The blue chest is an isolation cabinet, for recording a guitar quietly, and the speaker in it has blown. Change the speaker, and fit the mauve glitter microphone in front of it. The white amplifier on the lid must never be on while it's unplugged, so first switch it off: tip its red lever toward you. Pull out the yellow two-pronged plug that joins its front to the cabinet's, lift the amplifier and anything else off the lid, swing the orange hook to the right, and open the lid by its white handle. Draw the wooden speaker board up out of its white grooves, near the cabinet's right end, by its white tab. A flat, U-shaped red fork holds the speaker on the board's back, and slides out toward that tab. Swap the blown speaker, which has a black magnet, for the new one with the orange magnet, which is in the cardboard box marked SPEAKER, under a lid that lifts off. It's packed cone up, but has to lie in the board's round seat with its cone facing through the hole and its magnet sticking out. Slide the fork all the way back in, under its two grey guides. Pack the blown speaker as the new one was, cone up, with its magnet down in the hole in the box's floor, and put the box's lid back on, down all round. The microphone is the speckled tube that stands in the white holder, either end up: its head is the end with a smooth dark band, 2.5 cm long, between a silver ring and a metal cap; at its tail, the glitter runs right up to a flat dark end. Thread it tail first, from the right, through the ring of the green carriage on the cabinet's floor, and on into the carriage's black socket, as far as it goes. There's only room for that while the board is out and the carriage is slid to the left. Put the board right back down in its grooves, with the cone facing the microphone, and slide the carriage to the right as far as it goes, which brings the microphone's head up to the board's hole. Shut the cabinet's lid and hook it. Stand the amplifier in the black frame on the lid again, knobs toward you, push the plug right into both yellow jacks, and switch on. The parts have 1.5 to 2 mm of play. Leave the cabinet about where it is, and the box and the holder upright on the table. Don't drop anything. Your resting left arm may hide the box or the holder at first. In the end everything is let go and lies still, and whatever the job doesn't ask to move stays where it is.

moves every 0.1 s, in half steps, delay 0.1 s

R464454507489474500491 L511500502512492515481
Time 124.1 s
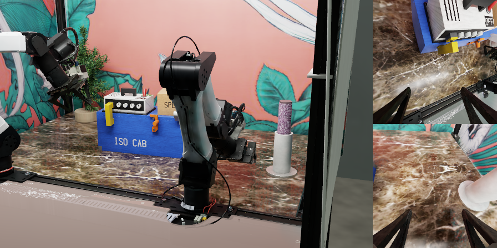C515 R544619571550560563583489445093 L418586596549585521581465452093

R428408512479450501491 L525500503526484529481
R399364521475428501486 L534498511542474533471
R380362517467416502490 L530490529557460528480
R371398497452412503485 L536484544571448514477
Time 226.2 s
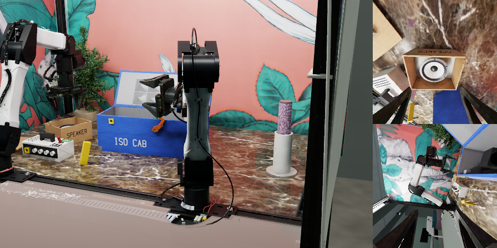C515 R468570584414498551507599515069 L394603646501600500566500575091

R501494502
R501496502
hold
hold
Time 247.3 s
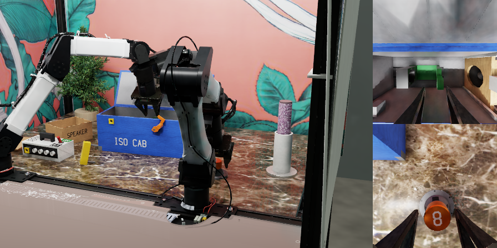C515 R523622562511591540597499475068 L473601619509592539596502472040

L494526519502500495500
L482504520504500492500
L469484525503500490500
L460470526503500490500
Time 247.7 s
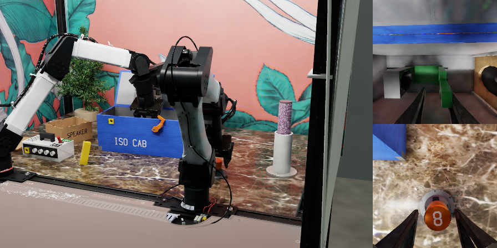C515 R523622562511591540597499475068 L470608620509592538596502471040

L455470528504498492500
L455474528504498494500
L459476526505498496500
L462476525505500496500
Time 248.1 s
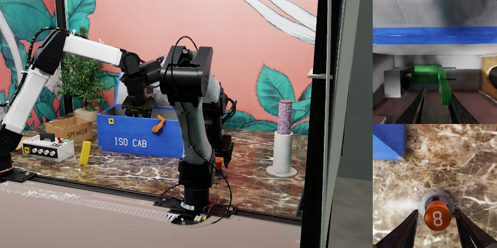C515 R523622562511591540597499475068 L463607622510592537596501472040

L474476523507500495500
L476478522507500495500
L478478521505498496500
L477478519505498496500
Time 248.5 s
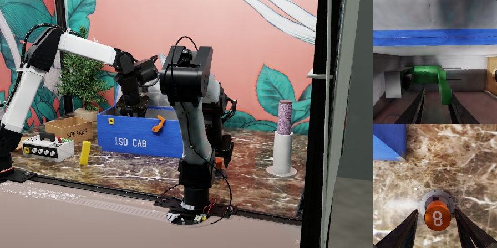C515 R523622562511591540597499475068 L459607623510592537596501471040

L475478520505498496500
L481480518505498496500
L483480517505498496500
L483480517505498496500
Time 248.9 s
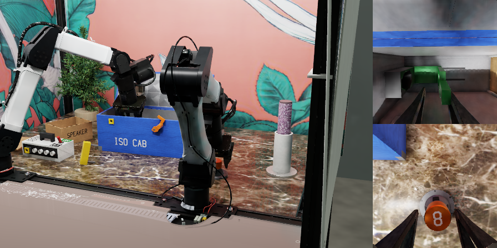C515 R523622562511591540597499475068 L457607624511592537596501471040

L478480517505498496500
L482480515
L487480516
L486480514
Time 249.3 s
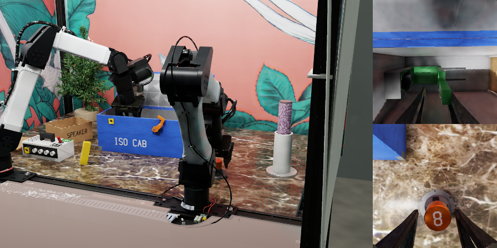C515 R523622562511591540597499475068 L456607624512592537595499470040

L486480514
L486480514
L486480514
L486482514504496500500
L485486512505496502500
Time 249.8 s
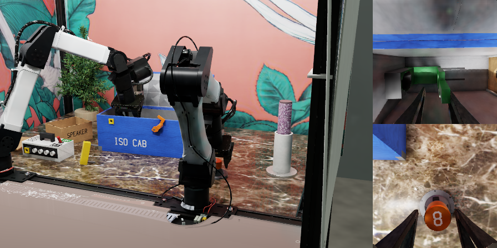C515 R523622562511591540597499475068 L456606625514592537595498470040

L485490512503496503500
L485492512504496505500
L485492510504496505500
R500464496 L508490504503496503500
R499430492 L531486497504496505500
R499410492 L529446491505496502500
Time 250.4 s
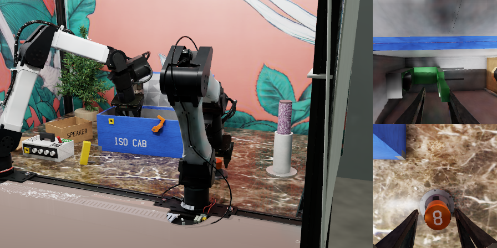C515 R523618562511591540597499475068 L456603625514591538595498470040

R498414488 L523426481
R472428506494494500492 L497450458493510505506
R449432530493486498492 L480468441489524504506
R428414565499484496485 L440460420488546502519
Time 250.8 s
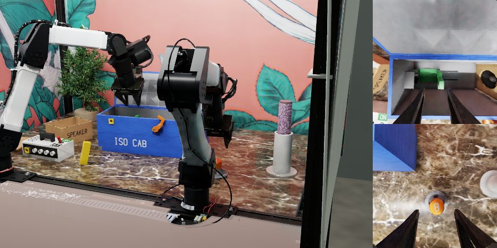C515 R520603566510589544598499479061 L454590626511590543596501472045

R425404584502490495489 L415440406489566498516
R434412597507502495487 L395426407493576492515
R445424608509512495492 L389426416496578489507
R459458624511524496500 L385446428501572491500
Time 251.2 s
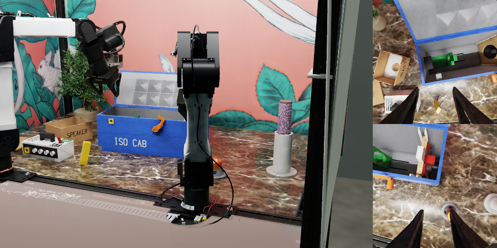C515 R508590582507587549599499488045 L434578616521589541588501452065

R470478642514532497500 L382462436504568492500
R488510626514530497500 L437488453499554496500
R498524610516526496500 L497504465492544496500
R506514566514518497500 L547518476489536498500
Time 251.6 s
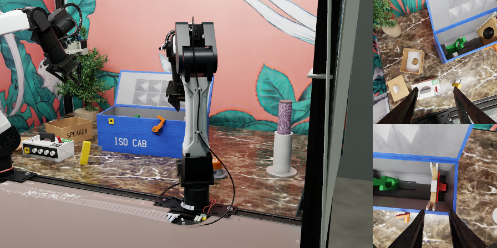C515 R502591603513586549597499477044 L409567609530585543577505436067

R504494539514512497500 L552524485488528496500
R502478523514508497500 L549516488489522493500
R500476517512506498500 L547512489490518491500
R500478513509504496500 L541510491490514491500
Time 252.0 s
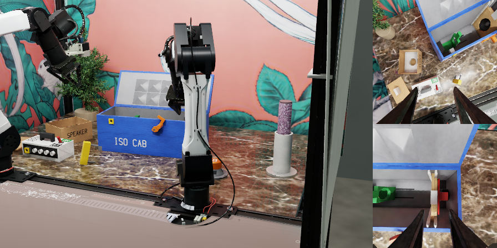C515 R503593607515585551596499473044 L411570608531587537571504430067

R500480511507502497500 L533504496495508491500
R499484509507502497500 L521500499497504493500
R500490504 L511498500
R501494502
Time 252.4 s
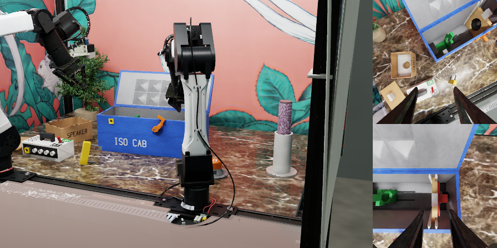C515 R503591609517583553596499472044 L415571607536587533568500427067

R500496500
hold
hold
hold
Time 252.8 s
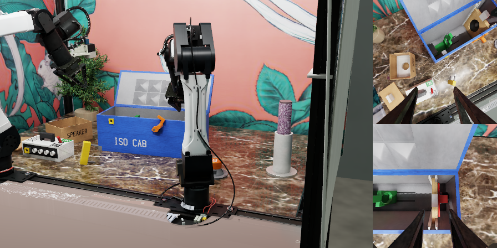C515 R503591609517583554596499472044 L416571607537587533568499427067

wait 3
R499510509
R498522518500498500500
R500532523
R500542523
R503546518494496500500
R503548514494496500500
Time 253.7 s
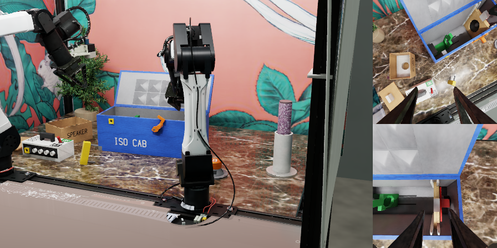C515 R502592612517581556596500471044 L416571607537587533568499427067

R504546509492496501500
R503550507491496499500
R504556505489496500500
R507558502489498500500
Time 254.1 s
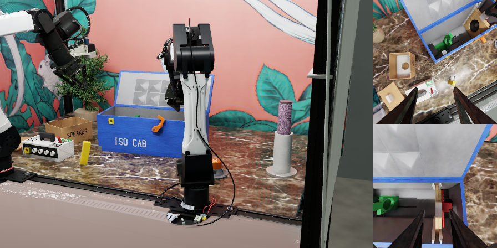C515 R502593614516580557596500472044 L416571607537587533568499427067

R507558502489498500500
R508554499489498500500
R507548497489498500500
R507544495489498500500
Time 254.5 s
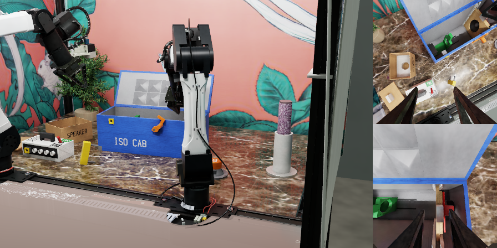C515 R502595615517580558596500472044 L416571607537587533568499427067

R506542493489498500500
R506544493489498500500
R508544493487498500500
R506538493489498500500
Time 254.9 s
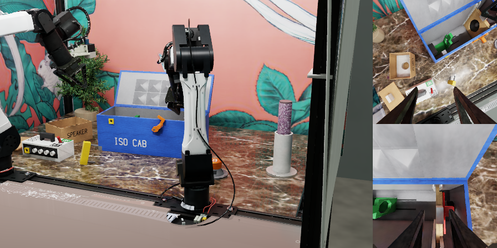C515 R502598615517581556596500472044 L416571607536587533568499427067

R502522495494498500500
R499508496
hold
hold
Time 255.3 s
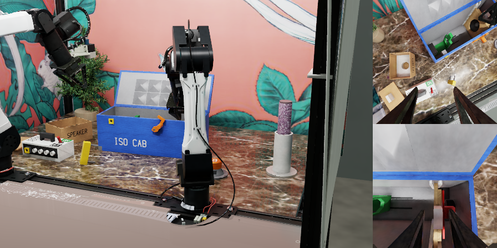C515 R503601614516583554596499473044 L416571607536587533568499427067

hold
hold
R500498500500500500460
R500498500500500500460
R500498500500500500480
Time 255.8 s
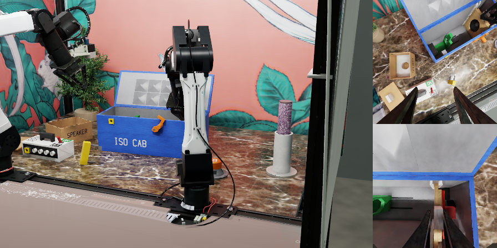C515 R503601615517583554596498473015 L416571607536587533568499427067

R498498501500498500486
R498498501500498500486
R498498501500500500486
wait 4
R500492500
R500486500
R500476500
R500466500
R500454500
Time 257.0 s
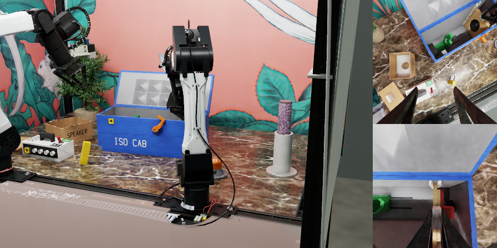C515 R503600614516583553596498473015 L416571607536587533568499427067

R500446500
R500454500
R500464500
R500472500
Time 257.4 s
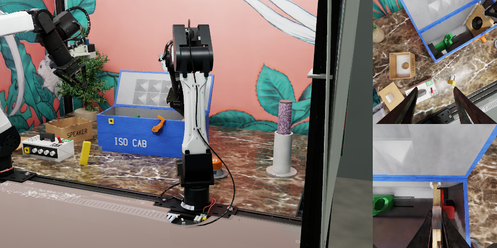C515 R503596614516584552596498473015 L416571607536587533568499427067

R501474502
R501476502
R503480501
R501486502
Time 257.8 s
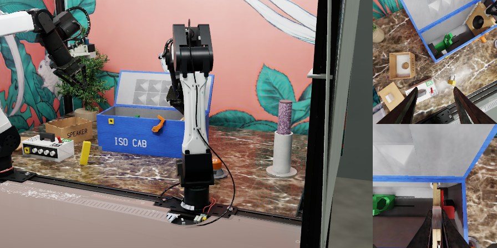C515 R503595614516584552596498473015 L416571607536587533568499427067

R501488502
R501488502
R503488501
R503490501
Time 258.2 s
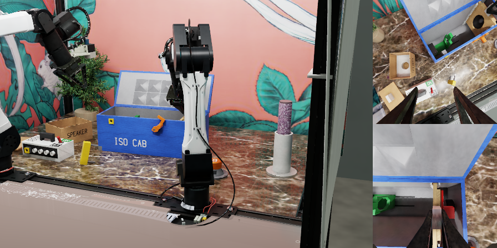C515 R503594614516584553596498473015 L416571607536587533568499427067

R501494502
R501496502
hold
hold
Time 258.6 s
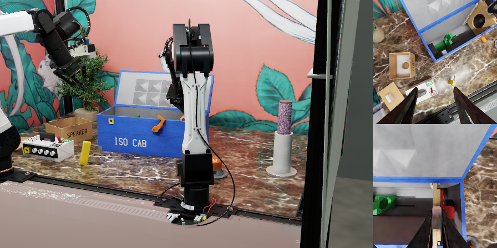C515 R503593614516583553596499473015 L416571607536587533568499427067

R501474502
R501448502
R501428502
R500422500
R500424500
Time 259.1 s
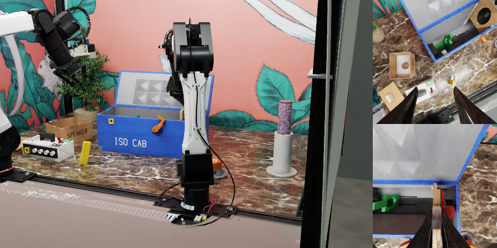C515 R503584615516583553596499473015 L416571607536587533568499427067

R500426500
R501432502
R501440502
R501452504493500498490
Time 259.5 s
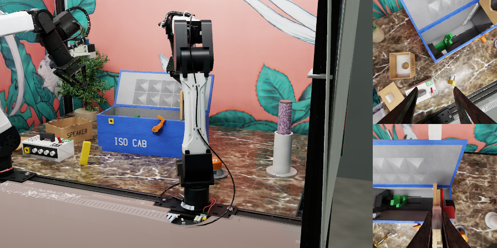C515 R503568614516581557596500473015 L416571607536587533568499427067

R501470502487500499490
R488502496488496490490
R474526488489490483490
R427532465503472456490
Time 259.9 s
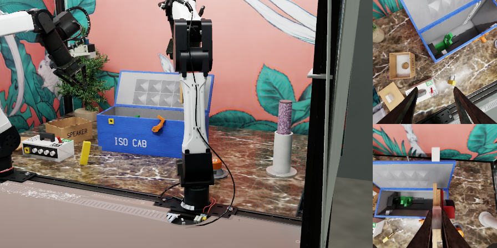C515 R502557614516579559597499475015 L416571607536587533568499427067

R390516445520456433490
R365486437537444418490
R368456449555442413490
R380450466562448410490
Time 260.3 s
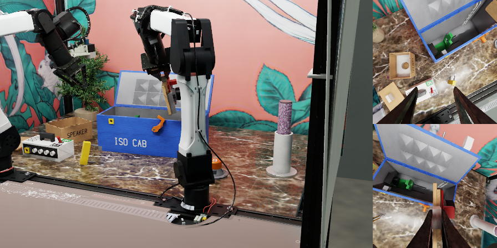C515 R478561598517569571594468508015 L416571607536587533568499427067

R384456469564452408490
R391474471563454406490
R397486470564454408490
R432494485557466423490
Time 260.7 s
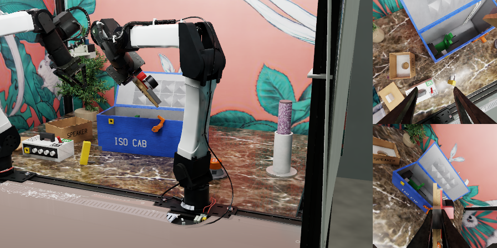C515 R456562588510541591564427525015 L416571607536587533568499427067

R459492498550476440490
R477494507546482457490
R485504506540484464490
R487520505537480467490
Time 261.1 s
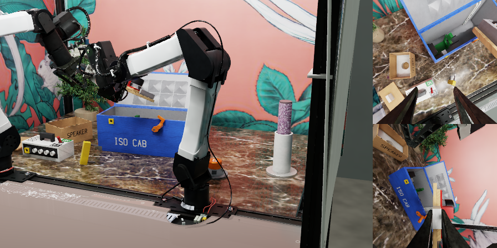C515 R451567587503522597534408520015 L416571607536587533568499427067

R484530504535476468490
R482540503533472468490
R480546503531470469490
R479550506531470469490 L556480479497514503500
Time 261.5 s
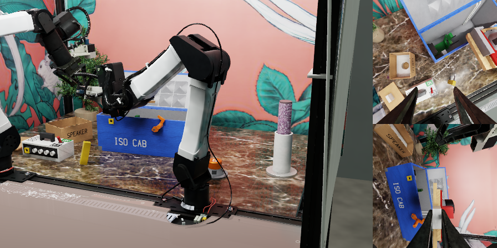C515 R450576586493512599513402512015 L416571607536587533568499427067

R481552505529468470490 L613460460494526507500
R484526504525476482490 L659438446494532507500
R487498500521484494490 L661432446494524507500
R489476500519490506490 L621466463495510508500
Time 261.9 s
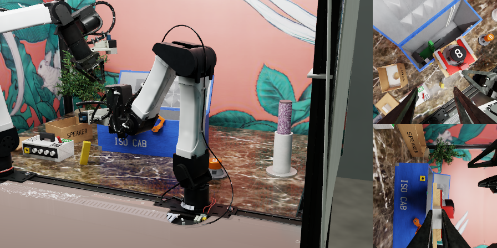C515 R449586587484507598495400507015 L440563599540589522552498414067

R493480498514494508490 L586502478497500510500
R497492499508496505490 L532520494498494511500
R497500499506496504490 L506508504501492508500
R497502499505496502490 L496492508503494501500
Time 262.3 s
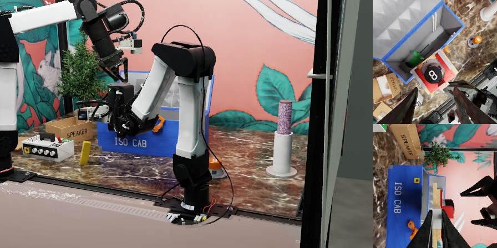C515 R448583587482503598497400502015 L452565596535592518549498413067

L496484506504494499500
R500496500 L498486505
R503490501504500505490 L498488505
R503492501 L498490505
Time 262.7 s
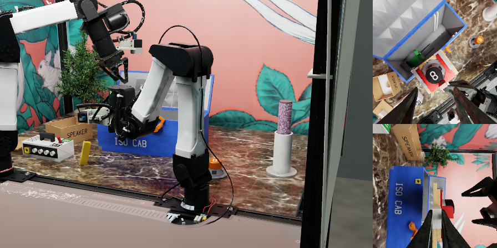C515 R448584586480502598497400501015 L451564596536591520551499414067

L499498503
hold
R500504500
R500504500
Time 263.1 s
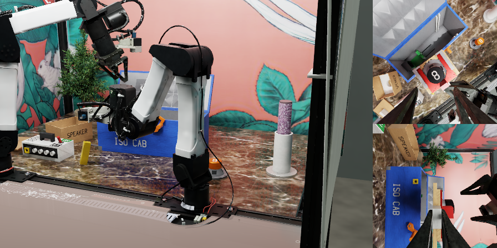C515 R448582587481500598499400500015 L451564597535591521552500415067

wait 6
L507516502497500499500
L512530504496500500500
L517542506
L521546505494500500500
L519536506
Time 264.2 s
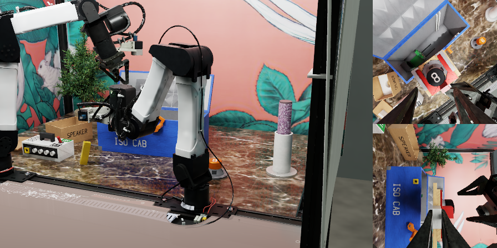C515 R448583587481500598499400500015 L452567597534592521552500415067

L519532506
L515530505
L513530506
L513530506
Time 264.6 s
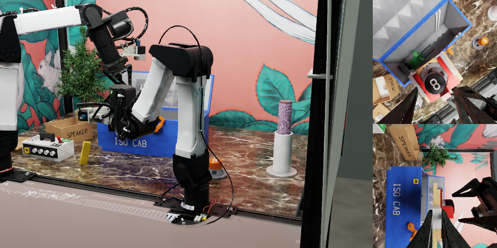C515 R448583587481500598498400500015 L454570598534592521552500415067

L513528506
L513530506
L511528507
L508524505
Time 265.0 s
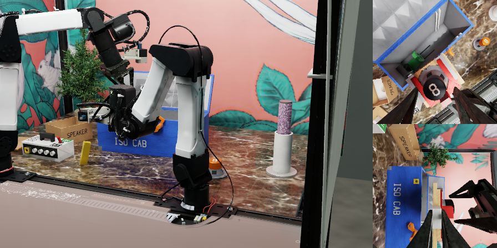C515 R448583587480501598498400500015 L455573598535591521552500415067

L506518504
L503516503
L503516501
L502514499
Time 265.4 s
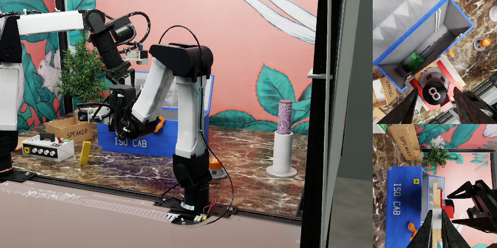C515 R448583587480501598498400500015 L455574599535592520552499415067

L502508499
hold
hold
hold
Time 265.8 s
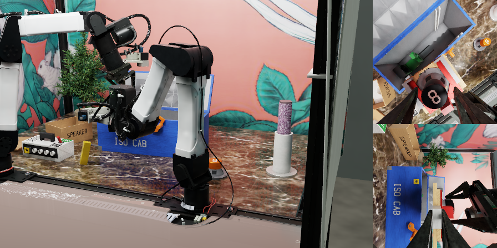C515 R448583587480501598498400500015 L456575599535592519552498415067

hold
L498500501500500500460
L498500501500500500460
L498500501500500500460
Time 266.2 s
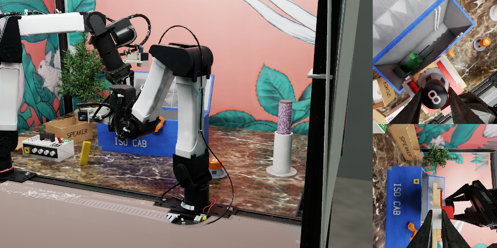C515 R448583587481501598498400501015 L456575599535592519552498415042

L501498497500500500460
L499498498500500500460
L499498498500500500460
hold
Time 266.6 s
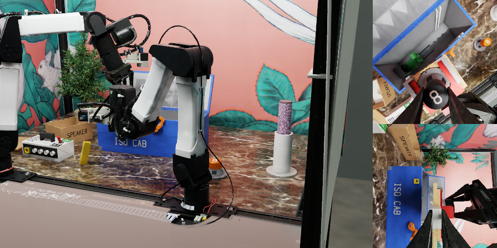C515 R448583587481501598498400501015 L456575599535592519552498415042

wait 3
R498498501500500500530
R498498501500500500530
R500500500500500500524
R497504499 L503496501
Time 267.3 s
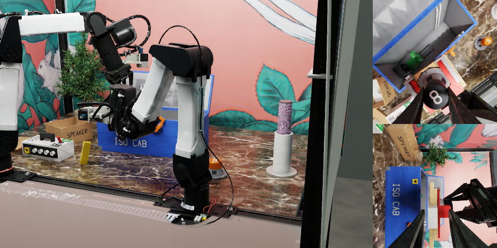C515 R448582587481499598500400499043 L455576599534592518552498415042

R498508501 L504494500
R498508501 L505494502
R500508500 L505494502
R497508499 L503494503
R500506500 L505494502
R500506500 L505494502
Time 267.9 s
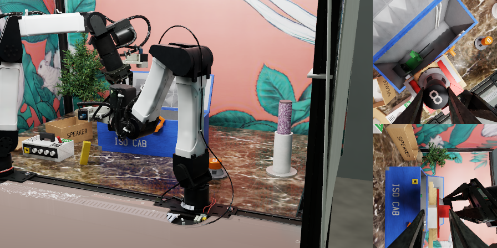C515 R448582587481500598499400500044 L455576599534592518552498415042

L504494500
L504494500
L503496503
L503494503
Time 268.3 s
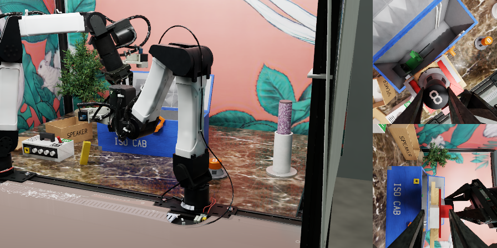C515 R448583587481501598498400500044 L455576599534592518553498415042

L503496501
L502496499
hold
hold
